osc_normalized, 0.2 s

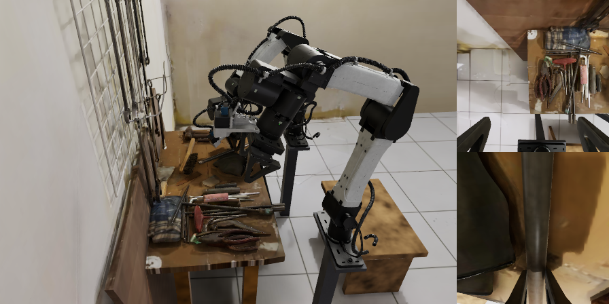R 252 -178 13, 1 1 -100, 52 -85 0, 19. L 269 323 297, 45 1 -89, 1 -100 0, 94. Camera 348 930 737, -5 -83 -56, -100 6 0

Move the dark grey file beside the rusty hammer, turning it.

[0.001, 0.003, 0.136, 0.000, 0.003, 0.000, 0.93, 0.000, 0.000, 0.000, 0.000, 0.000, 0.000, -1.00]
